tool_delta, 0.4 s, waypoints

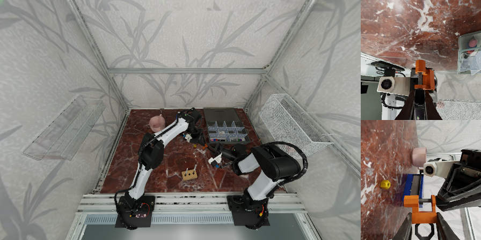R 177 693 347, -86 9 50, -7 -100 6, 29. L 146 666 348, 62 73 -29, 42 0 91, 12. Camera 798, -1 77 63, 100 1 0

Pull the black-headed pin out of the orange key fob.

R501497500501500500471 L484501480499499501488
